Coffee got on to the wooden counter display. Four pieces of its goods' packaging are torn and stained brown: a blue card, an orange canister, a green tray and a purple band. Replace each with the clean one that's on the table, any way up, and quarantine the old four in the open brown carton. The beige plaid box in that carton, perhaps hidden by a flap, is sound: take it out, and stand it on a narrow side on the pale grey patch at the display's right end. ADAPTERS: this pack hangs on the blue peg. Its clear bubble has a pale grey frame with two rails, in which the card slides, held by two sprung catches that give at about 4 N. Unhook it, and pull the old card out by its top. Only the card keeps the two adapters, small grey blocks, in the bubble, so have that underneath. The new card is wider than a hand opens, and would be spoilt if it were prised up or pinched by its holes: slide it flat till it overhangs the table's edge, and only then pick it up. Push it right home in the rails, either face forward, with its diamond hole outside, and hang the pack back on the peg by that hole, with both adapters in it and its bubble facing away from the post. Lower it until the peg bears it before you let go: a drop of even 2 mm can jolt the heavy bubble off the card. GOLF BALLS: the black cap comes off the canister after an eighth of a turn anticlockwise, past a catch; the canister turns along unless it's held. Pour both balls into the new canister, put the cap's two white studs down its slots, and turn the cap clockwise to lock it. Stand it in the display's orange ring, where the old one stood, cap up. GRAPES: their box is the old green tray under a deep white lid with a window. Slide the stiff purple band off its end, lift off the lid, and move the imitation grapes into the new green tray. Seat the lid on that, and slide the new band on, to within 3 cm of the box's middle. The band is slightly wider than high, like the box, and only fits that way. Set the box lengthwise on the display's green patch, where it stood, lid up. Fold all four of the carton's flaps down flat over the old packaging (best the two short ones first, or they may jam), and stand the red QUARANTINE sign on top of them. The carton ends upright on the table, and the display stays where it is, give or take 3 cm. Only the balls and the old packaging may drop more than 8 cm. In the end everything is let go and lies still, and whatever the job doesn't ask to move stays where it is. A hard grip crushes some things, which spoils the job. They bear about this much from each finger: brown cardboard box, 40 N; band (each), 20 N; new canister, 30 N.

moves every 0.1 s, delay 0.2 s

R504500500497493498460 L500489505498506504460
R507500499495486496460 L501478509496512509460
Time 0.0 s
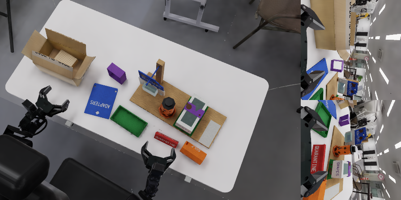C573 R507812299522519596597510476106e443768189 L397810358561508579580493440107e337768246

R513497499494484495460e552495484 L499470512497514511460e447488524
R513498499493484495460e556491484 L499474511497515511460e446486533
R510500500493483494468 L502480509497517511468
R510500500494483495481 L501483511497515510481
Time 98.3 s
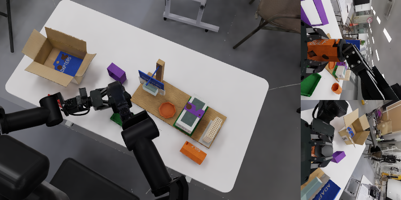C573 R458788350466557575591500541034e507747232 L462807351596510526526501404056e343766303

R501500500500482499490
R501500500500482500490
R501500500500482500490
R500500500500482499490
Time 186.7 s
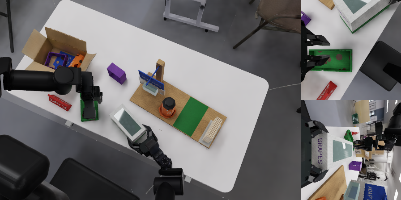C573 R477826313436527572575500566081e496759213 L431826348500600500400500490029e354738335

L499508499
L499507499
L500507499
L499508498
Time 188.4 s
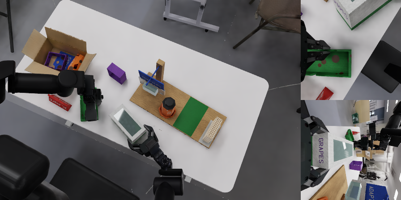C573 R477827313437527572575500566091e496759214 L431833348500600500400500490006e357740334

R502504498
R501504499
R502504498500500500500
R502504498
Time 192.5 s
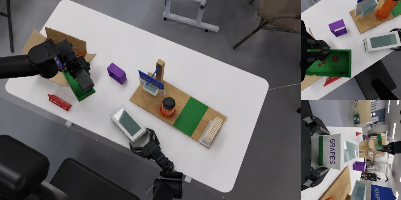C573 R479833310436528572574499567092e491762220 L425791366508600501415508447006e341728339

L475497529500487498494
L484498517500492499494
L484499518500492499494
L480499523500490498494
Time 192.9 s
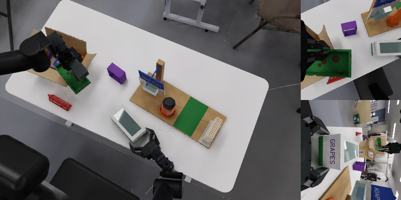C573 R479833310436528572574499567092e491762220 L418790375510599502424509436006e336727338

L474497529500487498494
L484498518500492499494
L485498518500492498494
L480498523500489498494
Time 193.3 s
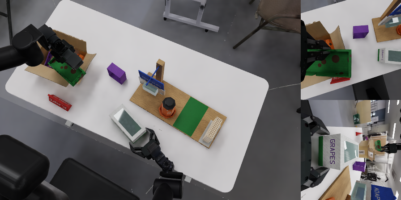C573 R479833310436528572574499567092e491762220 L410790383512599503434511426006e332726337

L474498529500487498494
L485499517500492498494
L484499517500492499494
L480498523499489498494
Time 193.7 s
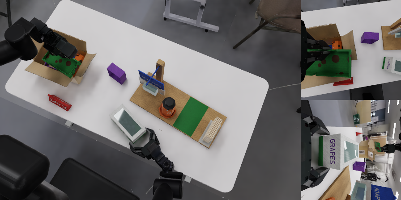C573 R479833310436528572574499567092e491762220 L402789392514599505445513418006e330725337

L474497529500487498494
L484498518501492499494
L486506516500493498494
L483513521500491498494
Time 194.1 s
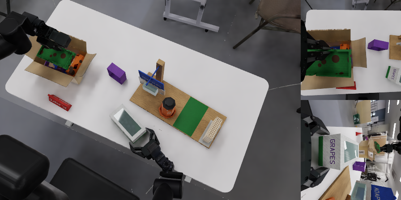C573 R479833310436528572574499567092e491762220 L395789401515599507457513411006e329725336

L483512518500491499494
L493519508499496499494
L497528504499498499494
L498521500
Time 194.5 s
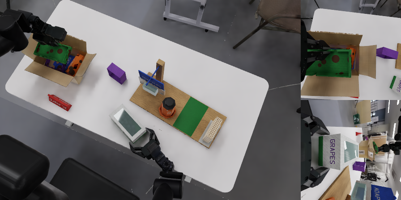C573 R479833310436528572574499567092e491762220 L389793408517598509467515407006e329726336

L500518498e506511497
L501519500
L501522498
L500512500
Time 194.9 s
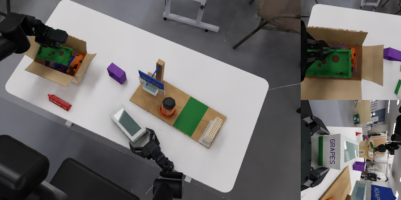C573 R479833310436528572574499567092e491762220 L388802409517598509468514406006e332729336

L500509500
L500510500
L500511499
L500510500
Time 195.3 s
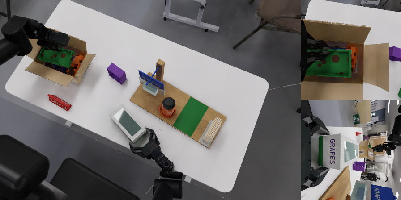C573 R479833310436528572574499567092e491762220 L388808408517598509469514406006e334732335

L500508500
L500508500
L501508500
L500507499
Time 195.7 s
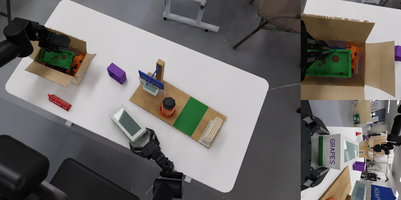C573 R479833310436528572574499567092e491762220 L388811408517598509469514406006e335733335

L500503499
hold
hold
hold
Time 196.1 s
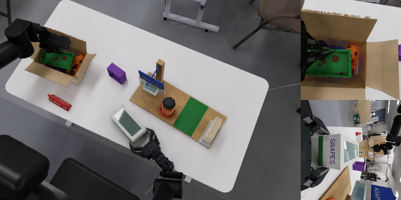C573 R479833310436528572574499567092e491762220 L388813408517598509469514406006e336734335

L500500500500500500530
L500500500500500500530
L500500500500500500523
L500500500500500500507
L500481500
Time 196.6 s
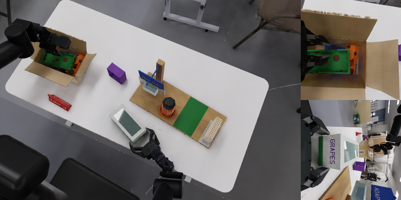C573 R479833310436528572574499567092e491762220 L388813408517598509469514406034e335733335

L500462500
L504451502501499499500
L508450499501498498500
L520465492501494497500
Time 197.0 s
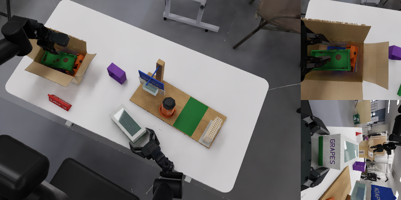C573 R479833310436528572574499567092e491762220 L388801408517598508469513406035e333731335

L528480488501491495500
L533489483500492495500
L532494483500491495500
L535497482500490494500
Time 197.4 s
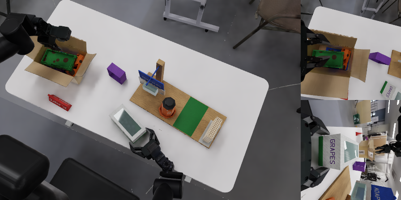C573 R479833310436528572574499567092e491762220 L396791404520597511480515403035e331729336

L535499481500490495500
L523500487500495497500
L524500487500495496500
L527499486500490495500
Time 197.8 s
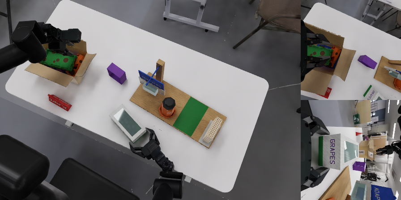C573 R479833310436528572574499567092e491762220 L408790398524596515494516402035e337733335

L536499479499491494500
L524500486499494496500
L523500487499494496500e520515494
L527500486500490496500
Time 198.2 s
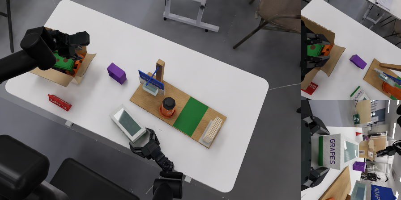C573 R479833310436528572574499567092e491762220 L419790392528594518507517402035e344738334

L536501478499490494500
L523500487499494496500
L521504488499491495500
L525507488500485493500
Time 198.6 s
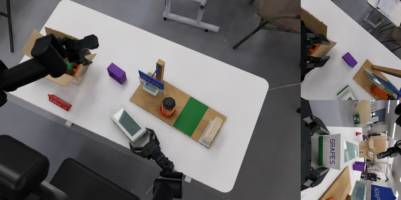C573 R479833310436528572574499567092e491762220 L429790386531593522521516403035e354745330

L531512481499484491500
L526515483498483491500e550536449
L522522481496481491500e546528449
L520523482496483491500
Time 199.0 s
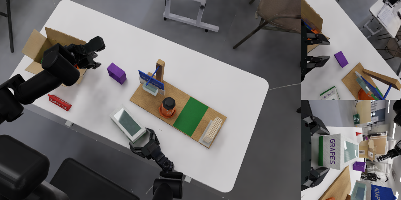C573 R479833310436528572574499567092e491762220 L438791384534589532542516410035e367754320

L509513491498490494500
L508511492498491495500
L508509496500489495500
L507507496499488495500
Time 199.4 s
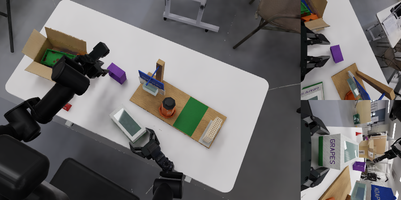C573 R479833310436528572574499567092e491762220 L445798379536586536560508420035e380762305

L503504498499492497500
L501503499499494498500
L504504498500494498500
L503505499500494498500
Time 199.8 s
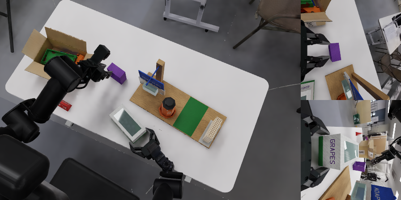C573 R479833310436528572574499567092e491762220 L448801377536584541570504429035e378763304

L503506498499494497500
L503506498499494497500
L503507498500494498500
L502505499500497499500
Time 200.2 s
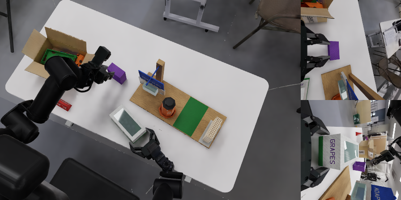C573 R479833310436528572574499567092e491762220 L450802377536583544576502435035e377764303

L500503499
hold
hold
hold
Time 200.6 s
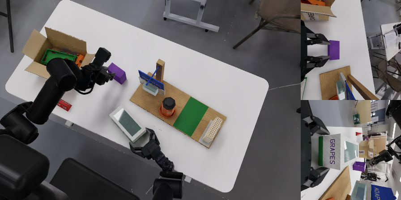C573 R479833310436528572574499567092e491762220 L450804376535582545578501438035e376764303

R500500500500500501460 L502504502500500500540
R500500500500500501460 L504508504500500500540
R501501500499500500460 L504510506500500500540
R501501500499500500460 L503510507500500500531e492496512
R501501499500500500460 L504513508500500500519e491494516
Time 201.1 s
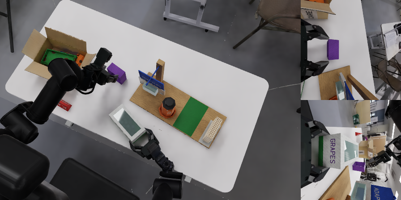C573 R479833310436527572574500567081e491762220 L452807377535582545578500438077e376764304

R501501499500500500460 L503516512501499501509
L506517510
L507516509
L506514508e498491515
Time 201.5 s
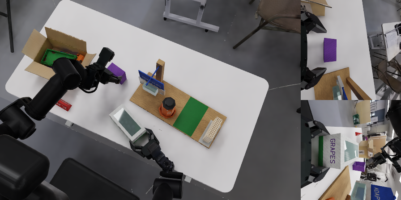C573 R479833310436527572574499567081e491762220 L453812381535582545579500438096e374762308

L503507504e495492514
L498506507
L503506506
L503507504
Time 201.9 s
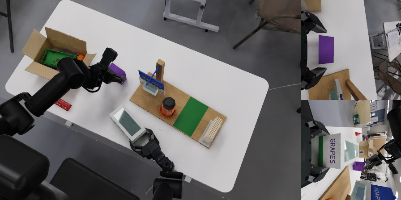C573 R479833310436527571574500567081e491762220 L456817383535582545579500438096e374760312

L504505503e500493509
L503505503e499492511
L500505506
L501505505
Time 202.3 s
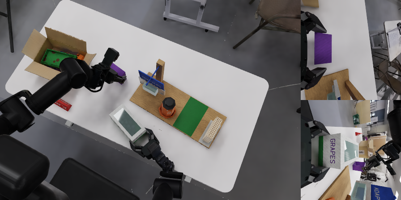C573 R479833310436527571574500567081e491762220 L457820385536582545579499438096e374758314

L502503502
hold
hold
hold
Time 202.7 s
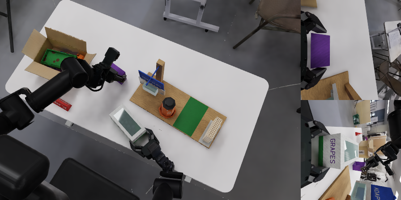C573 R479833310436527571574500567081e491762220 L457821386535582545579500439096e375756316

L500499501500500501495
L500499500500500500495
L500499500500500500491
L500501500500500500491
L499501500500500500491
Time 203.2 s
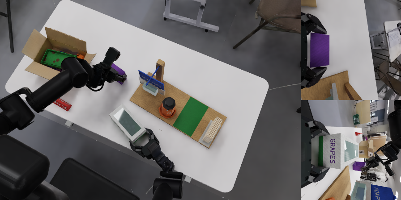C573 R479833310436527571574500567081e491762220 L458821386535582545579500438092e375756316

L500500500500500500491
L500500500500500500492
L500500500500500500495
L500500500500500500495
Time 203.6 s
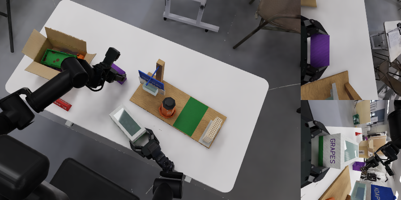C573 R479833310436527571574500567081e491762220 L457821386535582545579500438081e375756316

L500500500500500500495
L500500500500500500506
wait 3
L499486498502502501500
L498471496504503501500
L497477493511506500500
L494491488515509501500
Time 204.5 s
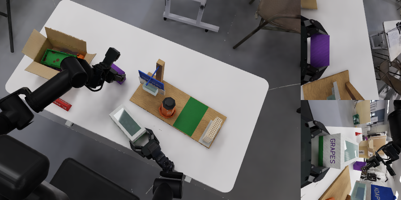C573 R479833310436527571574500567081e491762220 L457817385535582546578502437081e373757315

L491504480515511503500e463510495
L493502481516511502500e464507497
L491502483516511503500
L493502481516511502500
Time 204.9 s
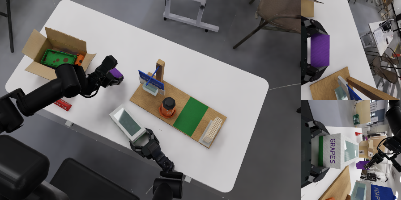C573 R479833310436527571574500567081e491762220 L455812381540571558569517430081e362761314

L493502482516511502500
L492504480515511503500
L492502481515511502500
L493502481515511502500
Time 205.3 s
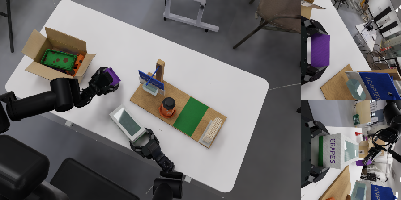C573 R479833310436527571574500567081e491762220 L452812375548556567558537427081e350762312

R500494500 L492503482515511503500
R500487500 L493502482516510502500
R498480501501496500490 L492502482516510502500
R496476503501494500490 L492503481515511503500
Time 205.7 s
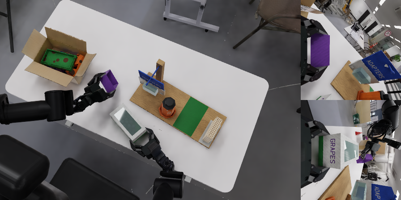C573 R479832310436528572575500566081e492761219 L450811369558541571546556431081e341761311

R497473507502494500490 L492502483515510503500
R498472509503493500490 L492502483515510502500
R497473509502493501490 L492503483515510502500
R497472510502493501490 L491503484516510503500
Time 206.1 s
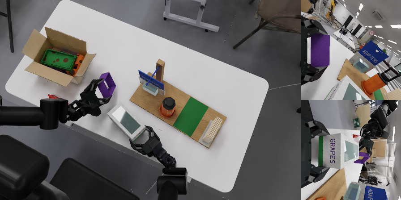C573 R479824311431529567570501572081e498757215 L447810362568525569534572440081e335760311

R498481506502495500490 L492502483516510502500
R499490504 L492502484516510502500
R499496501 L492502485515510503500
R498496501 L492501485515510503500
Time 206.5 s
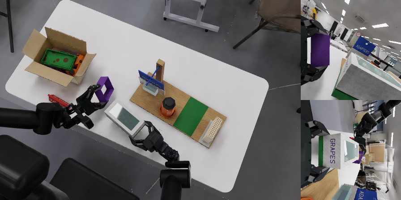C573 R478817314426528562564501577081e501755215 L444810354578509562523587458081e331758312

R499496501 L493500485516510502500e494499498
R499496502 L493501485516510502500e495499498
R499497501 L491503485515509502500
R499498501 L492502485515510502500
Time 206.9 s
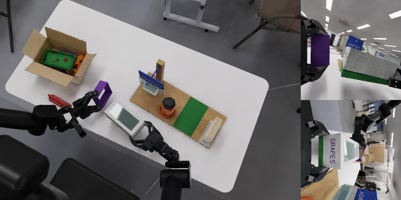C573 R478817314426528561564500577081e501755215 L442810348586499551516595474081e329757312

L496501492509506501500
L501501495504502501500
L506500492
L507500491501501500500
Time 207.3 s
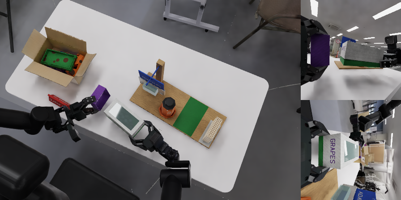C573 R478816314426527561564500577081e501755215 L439810344591493542513599489081e328756312

L507500492
L506500493501501500500
L506499492501502500500
L505500493
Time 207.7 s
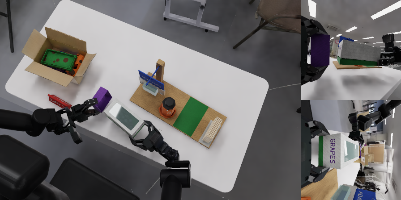C573 R478816314426527562564500577081e501755215 L441810341591492541512599491081e329757312

L504500495501501500500
L503499497
hold
hold
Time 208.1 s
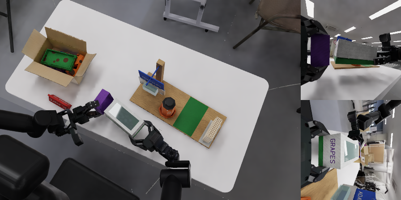C573 R478816314426527562564500577081e501755215 L443810339592492539512599492081e330758311

hold
L502501497
L503503495
L503503495501500500500
L503503495
L505502495
